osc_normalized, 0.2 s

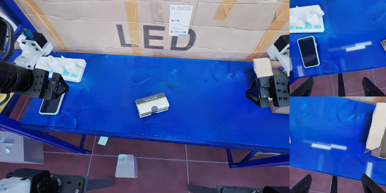R 263 -288 206, 41 7 -91, 16 -99 0, 85. L 262 293 203, 40 -8 -91, -18 -98 1, 85. Camera 49 2 559, 47 6 -88, 6 -100 -3

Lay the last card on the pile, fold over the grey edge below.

done
